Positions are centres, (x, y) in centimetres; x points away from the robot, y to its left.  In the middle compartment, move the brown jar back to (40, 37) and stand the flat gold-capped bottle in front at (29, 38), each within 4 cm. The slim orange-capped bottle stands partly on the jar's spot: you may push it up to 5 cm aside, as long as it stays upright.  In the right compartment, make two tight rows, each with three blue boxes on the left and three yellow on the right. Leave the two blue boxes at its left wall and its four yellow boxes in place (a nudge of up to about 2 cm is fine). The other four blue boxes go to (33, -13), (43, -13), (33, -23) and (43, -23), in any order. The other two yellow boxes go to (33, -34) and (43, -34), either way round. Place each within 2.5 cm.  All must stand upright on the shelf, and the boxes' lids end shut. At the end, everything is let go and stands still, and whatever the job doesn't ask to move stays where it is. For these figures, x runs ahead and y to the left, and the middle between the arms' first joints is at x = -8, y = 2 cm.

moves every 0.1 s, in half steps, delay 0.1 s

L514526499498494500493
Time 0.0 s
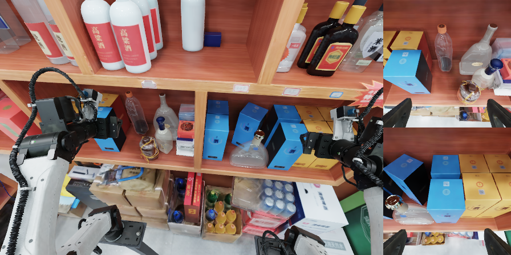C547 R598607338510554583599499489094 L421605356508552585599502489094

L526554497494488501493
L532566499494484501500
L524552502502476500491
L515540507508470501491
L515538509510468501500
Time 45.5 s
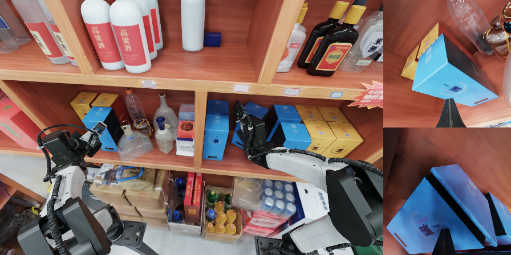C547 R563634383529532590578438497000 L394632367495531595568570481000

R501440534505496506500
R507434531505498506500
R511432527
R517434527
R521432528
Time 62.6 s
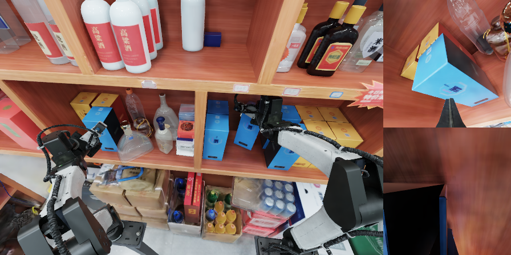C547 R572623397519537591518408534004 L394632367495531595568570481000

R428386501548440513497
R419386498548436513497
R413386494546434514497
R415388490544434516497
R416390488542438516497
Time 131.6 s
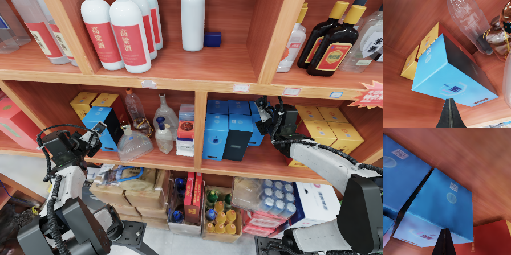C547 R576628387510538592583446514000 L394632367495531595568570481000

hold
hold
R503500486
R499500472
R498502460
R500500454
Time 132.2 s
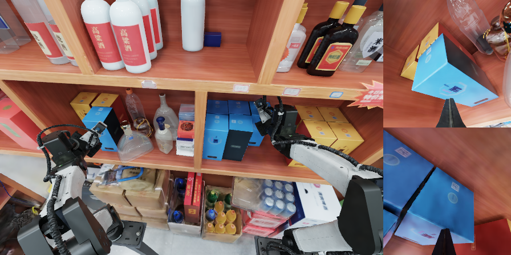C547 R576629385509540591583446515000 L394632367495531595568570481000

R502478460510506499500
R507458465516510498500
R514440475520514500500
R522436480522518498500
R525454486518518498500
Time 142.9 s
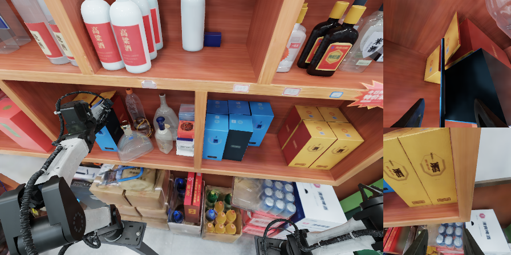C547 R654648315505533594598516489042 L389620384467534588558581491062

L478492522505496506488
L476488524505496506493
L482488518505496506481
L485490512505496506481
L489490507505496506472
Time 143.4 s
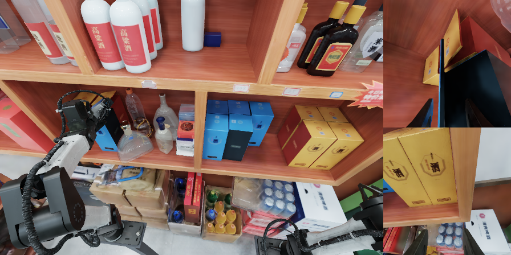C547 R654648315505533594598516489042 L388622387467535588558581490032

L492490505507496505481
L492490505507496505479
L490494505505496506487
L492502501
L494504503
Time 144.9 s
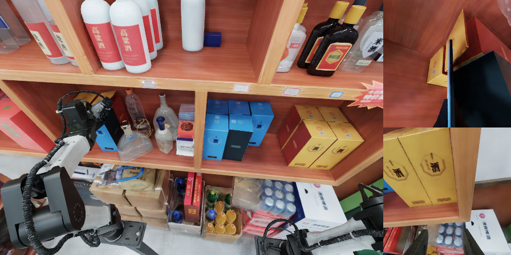C547 R654648315505533594598516489042 L387620387464531588556583494004

L498504498
L498504498
L500504498
L500504498
L498504498
L498504498
L500504498
L500504498
L498504498
L500506498
L500504498
L500504498
L500504498
L498504498
L498504498
L500504498
L500506498
L500504498
L498476502508500503498
L497446506519500508498
L495422492525500514498
L494398478534500521498
L492378463535500525497
L493360452535502527498
L488350457533500527498
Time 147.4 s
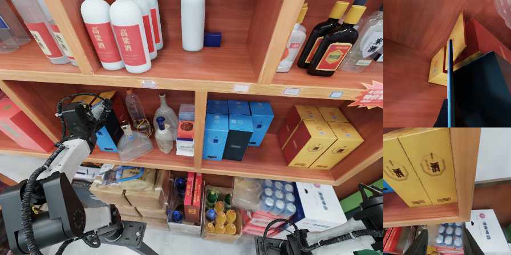C547 R654648315505533594598516489042 L388619384465529589555583494004

L485356469533498525498
L484346477535498525498
L485348485537498527498
L485348489537498527498
L483350492537498527498
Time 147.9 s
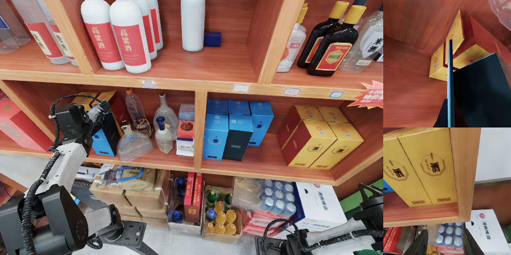C547 R654648315505533594598516489042 L388618380466531589555583492004

L483350494537498527498
L483350494539498526498
L483350494539496526498
L483352494539496526498
L485352493539496526498
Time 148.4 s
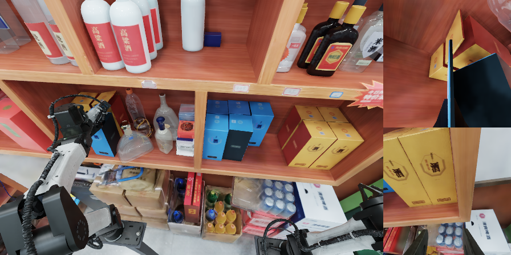C547 R654648315505533594598516489042 L388618380467532589555583491004

L483350494539496526498
L483350494539496526498
L483350494539496526498
L483350494539496526498
L483352494539496526498
L485354495539496526498
L486358501541496524498
L489360507540498522498
L489360507542496522498
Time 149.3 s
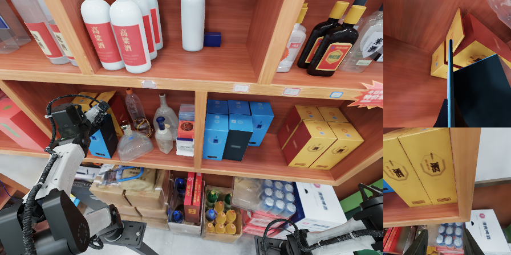C547 R654648315505533594598516489042 L388617378466533588553584489004

L489362507542496522498
L487362507542496522498
L489362507542496522498
L489362507542496522498
L489362507542496522498
L487362507542496522498
L489362507542496522498
L489364509544496520498
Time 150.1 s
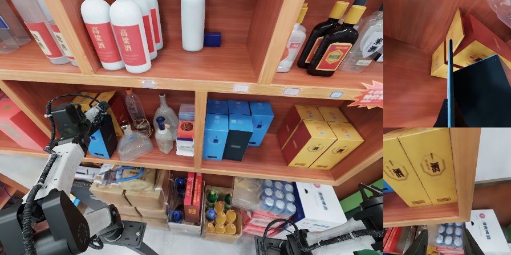C547 R654648315505533594598516489042 L388617378466533588552584488004

L489366509544496518498
L489366509544496518498
L489366509544496518497
L489368509544496518497
L489368509544496518497
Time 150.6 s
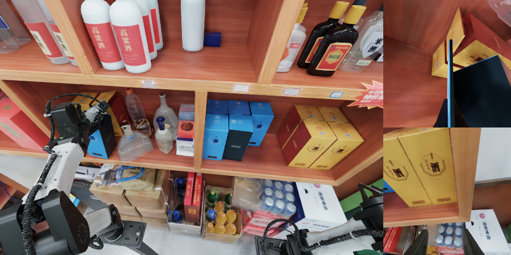C547 R654648315505533594598516489042 L388617378466533588552584488004

L489368509544496518497
L489368509544496518497
L489368509544496518497
L491356491544498522497
L491348471543498526497
L492336440542500534497
L498326422540502540497
L517320410537508547497
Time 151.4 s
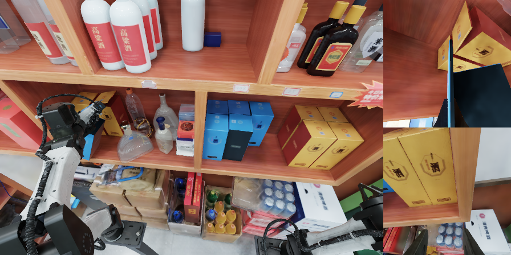C547 R654648315505533594598516489042 L384610368459531586548587491004

L539320404533514549497
L574336414531520545497
L599354426528522541498
L606386452525522532497
L604412472522520520498
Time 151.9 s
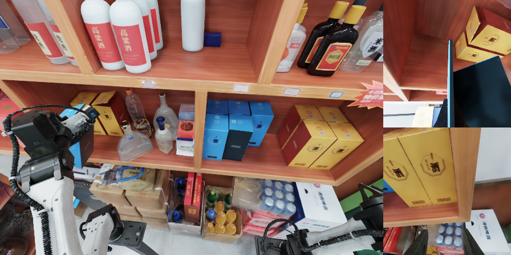C547 R654648315505533594598516489042 L397593347460521589530595491004

L581436486519512510498
L563450490517504504498
L543458488516496500498
L533458485516490496498
L523458484516484496498
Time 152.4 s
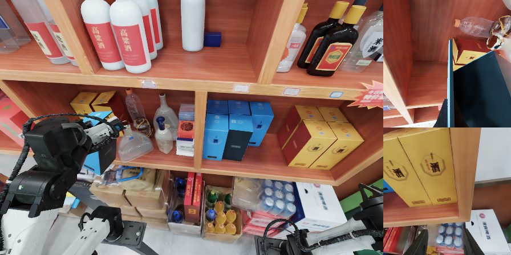C547 R654648315505533594598516489042 L417594342477526594521595479004

L519464484514482497498
L517472488512480499498
L517484490508480503498
L523490492507482507498
L534496497505486514498
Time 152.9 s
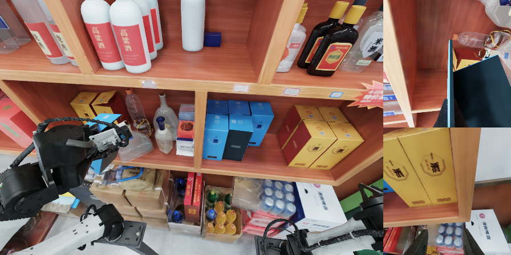C547 R654648315505533594598516489042 L426590336485522596521596481004

L556502497508496519498
L571504491512504523498
L575506487514510523498
L569506485516510525498
L555508487518506524498
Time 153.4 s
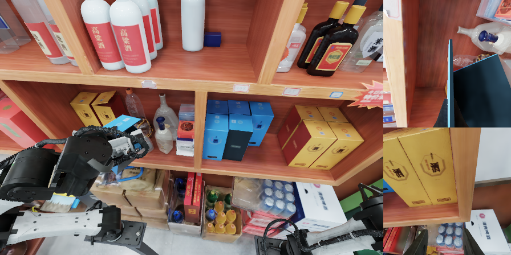C547 R654648315505533594598516489042 L444590332508523597519595476004

L549508487520504524498
L559510484520508524498
L574516479522512522498
L607524465520520516498
L636534455517526510498
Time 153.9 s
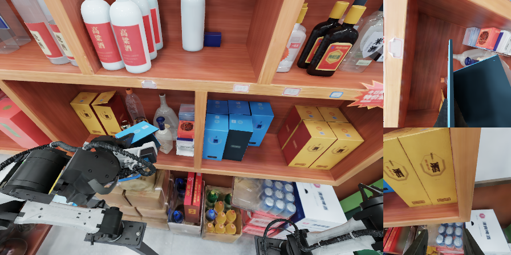C547 R654648315505533594598516489042 L457591326531523592518594470004

L667538442513532505498
L688542429506536499498
L703534434501540492498
L709528441498542484498
L714514465500542480498
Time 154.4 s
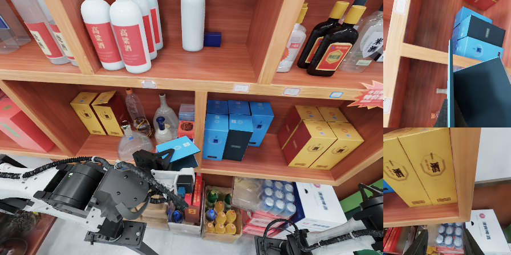C547 R654648315505533594598516489042 L487595315555523580511593465004

L710494488501540474498
L708480508503536470498
L708464512502538464498
L700442513504538459498
L694418513503538451498
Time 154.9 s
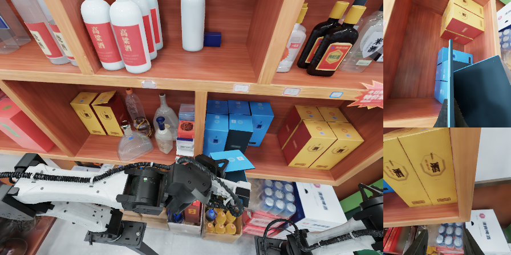C547 R654648315505533594598516489042 L524605314572529563499591459004

L682402510505536447498
L677394505505536445498
L663398498505534449498
L650404497505532451498
L622408496506526455498
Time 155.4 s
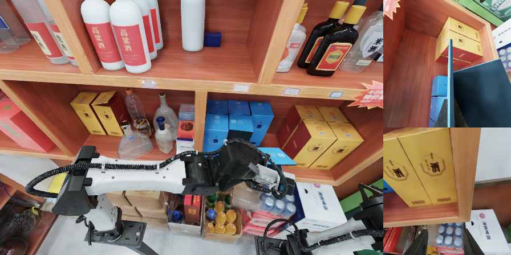C547 R654648315505533594598516489042 L558607320584528547495590456004

L602412500508522457498
L566408502508514457498
L540406502508508457498
L524402500508506457498
L522400500508504457498
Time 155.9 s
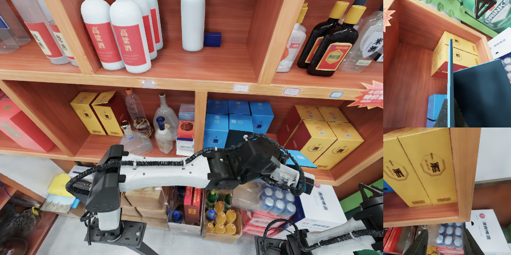C547 R654648315505533594598516489042 L568609320587528540492589455004

L524400496508504457498
L523400494508506457498
L525400492508506457498
L525400492508506457498
L523400492506504457498
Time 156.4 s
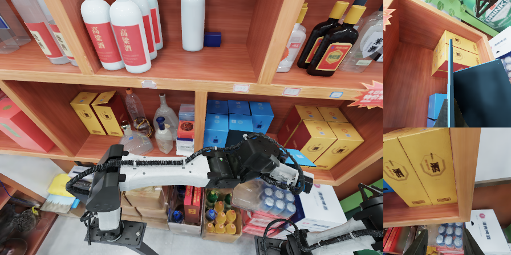C547 R654648315505533594598516489042 L568609321587528541492589456004

L523400492506504457498
L523400494506504457498
L528400503507506453498
L532398515507508451498
L535398533509508447498
L540394544511510445498
L542388542512510441498
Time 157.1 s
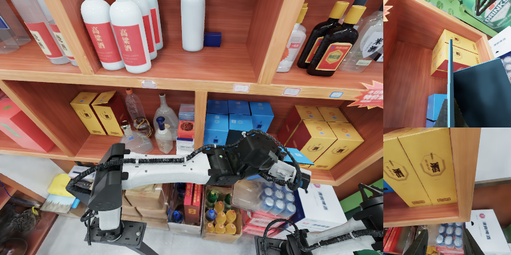C547 R654648315505533594598516489042 L568611326587529540491589455004

L542378536514510438498
L522372522516512438498
L505368512516514438498
L490366505518514440498
L480376500519514444498
